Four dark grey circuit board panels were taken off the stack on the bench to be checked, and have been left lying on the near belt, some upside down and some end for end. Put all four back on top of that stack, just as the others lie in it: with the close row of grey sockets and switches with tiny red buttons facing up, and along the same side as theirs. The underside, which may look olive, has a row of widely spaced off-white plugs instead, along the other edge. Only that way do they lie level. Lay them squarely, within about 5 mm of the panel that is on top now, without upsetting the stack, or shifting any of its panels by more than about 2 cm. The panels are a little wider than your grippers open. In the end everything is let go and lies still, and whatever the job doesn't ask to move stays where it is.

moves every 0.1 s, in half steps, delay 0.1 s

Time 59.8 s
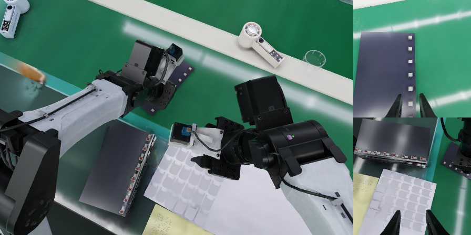C568 R506636289444582515517494598036 L491665343535582546579501439026

hold
L503510504
L503520508
L503522508
L503526508
L503524506
L503520508
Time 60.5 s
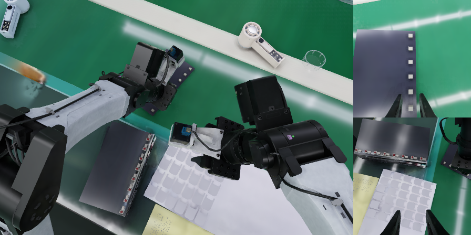C568 R506636289444582515517494598036 L491669344535582545579501439026

L503518506
L503520504
L503520504
L502518502
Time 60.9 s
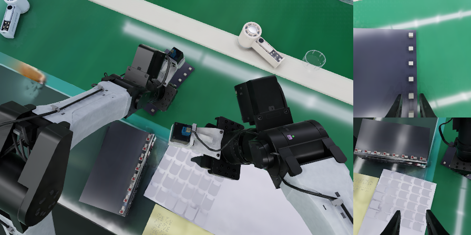C568 R506636290444582515517494598036 L491671344535582546579501439026

L502512502
L502508502
L500506502
L500506502
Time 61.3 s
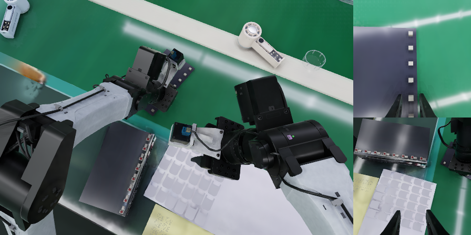C568 R506636290444582515517494598036 L492672345535582546579501438026

L500506500
L500506500
hold
hold
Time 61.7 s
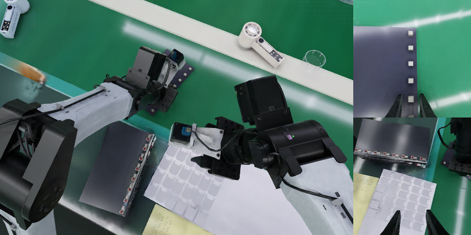C568 R506636290444582515517493598036 L492672345535582546579501438026

hold
L498500500500500502475
L498500500500500502475
L498500500500500502491
L500500500500500500494
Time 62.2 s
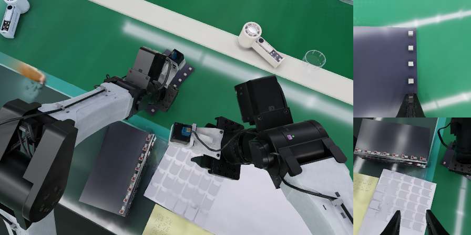C568 R506636290444582515517493598036 L492673345535582546579501438007

L500500500500500500494
L500500500498500500494
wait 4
R500500502496506503500 L500470500
R499500506495510507500 L500440500
R499500508493512509500 L500428500
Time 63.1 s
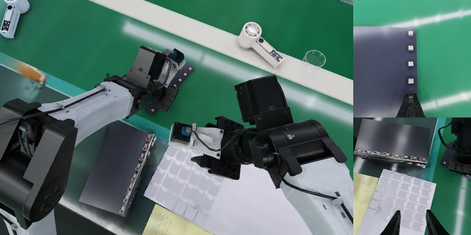C568 R506636290444582515518494598036 L492672345534583544579500438007

R496500513489520518500 L500416500501498492494
R493500517484528527500 L502406500501498484494
R489500520479532536500 L504384499499496470494
R488504516476534538500 L508366499496494460494
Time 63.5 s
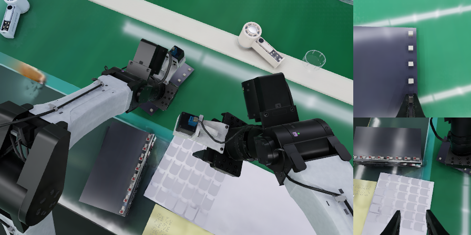C568 R507635293441578519530500595036 L492667342535585539579496439007

R486504516474534541500 L502358498493490453494
R484502517472532543500 L499358492490490449494
R485500519473532545500 L501368480486492450494
R485500519473530545500 L502374473486494448494
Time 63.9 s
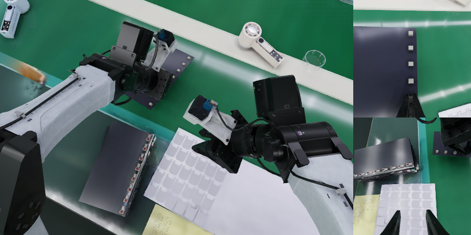C568 R507637296432570521545518587036 L490653342548580536580476446007

R485498519473530545500 L503380467486494448494
R485494519473528545500 L501380465486494448494
R485494521473526547500 L500386462486494448494
R487494520473526547500 L499398456484494448494
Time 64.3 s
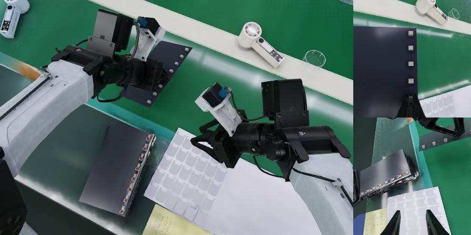C568 R507637299424560524554538575036 L490640338563571532576454454007

R487494520473524547500 L498410452484494448494
R485492521473524547500 L498412452484494448494
R485490521473522547500 L499410458488494447494
R487490520471522547500 L500406462489494445494
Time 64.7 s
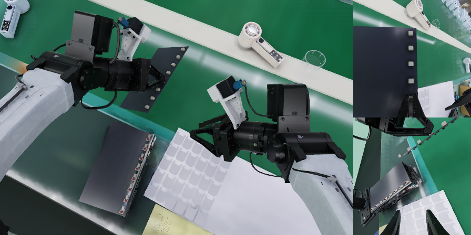C568 R506638302417548528554558560036 L488634331574562527567434467007

R487490522471520547500 L502408463491496445494
R488488524473518547500 L504412463493496444494
R488486524473518547500 L507414465494496446494
R488484524473516547500 L507414467494496446494
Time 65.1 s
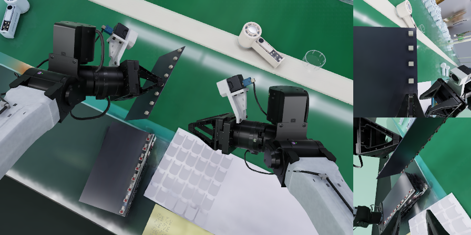C568 R505639305412536532547577542036 L488629326584547526553417480007

R487482522473516547500 L506412473496494446494
R488480524475514546500 L506414475496494446494
R487478522475514546500 L506416477498494448494
R485476521477512544500 L507416479500496447494
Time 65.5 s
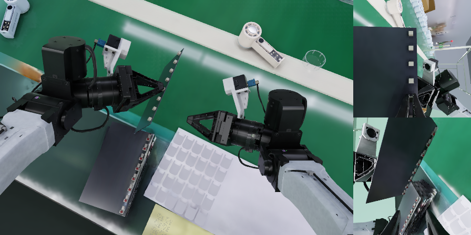C568 R504640309410524536533592523036 L489625322591532528535406494007

R488472512487508534500 L506420485506498459494
R485470510489506532500 L506422485508498462494
R485470508489506530500 L506422485508498462494
R483478505488504528500 L505432481509498466494
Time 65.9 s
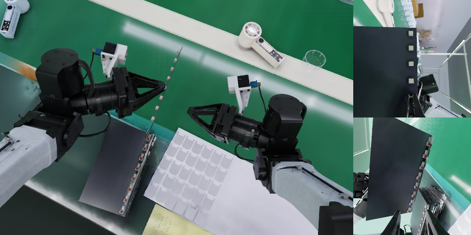C568 R504639313410513541519598510036 L489622321593518531518402503007

R480482501484504529500 L505434481507498465494
R478482501484506529500 L505434483507498465494
R480482503486506527500 L506440485507498467494
R486482498493504519500 L503450491508498474494
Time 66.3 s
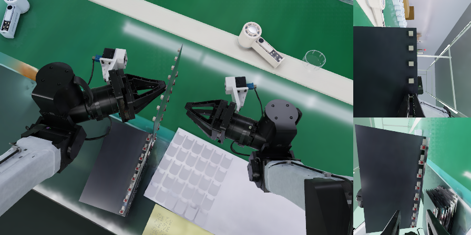C568 R501639314409507542506600498036 L490618320594506532504400508007

R491480497500504512500 L499458494512498484494
R493484493503502508500 L497464492515498490494
R493490491505502505500 L497470492515498494494
R492494489 L497474492513500494494
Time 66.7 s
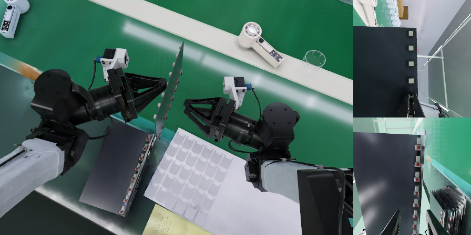C568 R501637315410503543502600496036 L491616320594501533498400508007

R492496489 L497476492514500496494
R495496493 L497478492512500496494
R498494498 L497484492508500499494
L499486494506500499495
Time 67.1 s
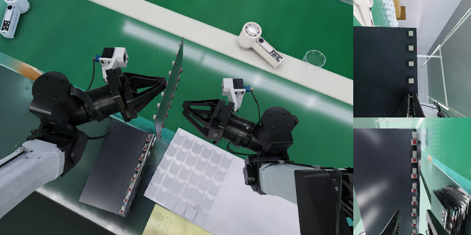C568 R500636314410502543500600497036 L490615319594499533497400505007

L499488496
L499490496
L500496498
hold
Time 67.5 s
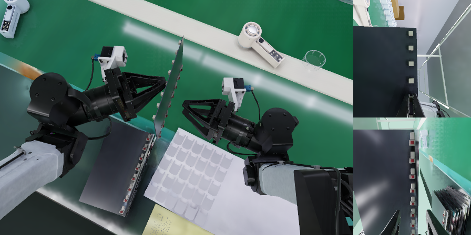C568 R500636314410501543500600498036 L490613319594498533496400503007

hold
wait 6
R486502500
R476502502
R474502502
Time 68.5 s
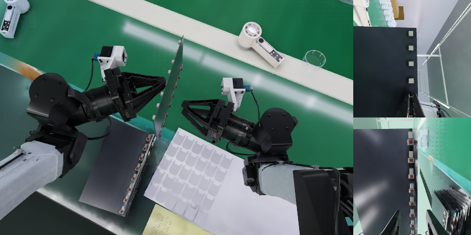C568 R498636313409501542500600498036 L490613319594498533497400502007

R481500507
R486498512
R486496512
R486494512
